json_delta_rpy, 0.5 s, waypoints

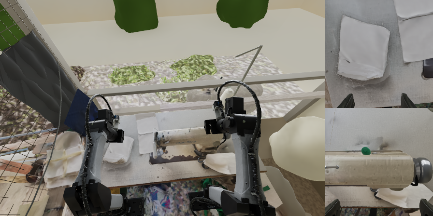R 274 -270 323, 48 0 -88, 0 -100 0, 93. L 315 248 212, 27 -2 -96, -10 -100 -1, 57. Camera -49 1 902, 63 -3 -78, -8 -100 -3

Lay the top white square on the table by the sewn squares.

{"left": {"position": {"x": 46.8, "y": -21.7, "z": -137.7}, "rotation": {"roll": 0.6, "pitch": 16.4, "yaw": -9.4}, "grip": 0.32}}
